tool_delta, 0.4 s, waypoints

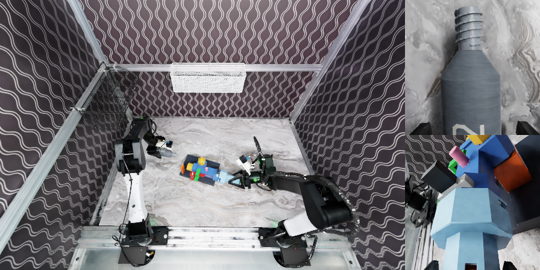R 139 788 338, -95 30 3, 22 65 72, 50. L -248 858 545, 34 94 -7, -22 0 -98, 70. Camera 890, 0 79 62, 100 0 0

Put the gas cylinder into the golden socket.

R500500500500500500502 L502498510500500500499
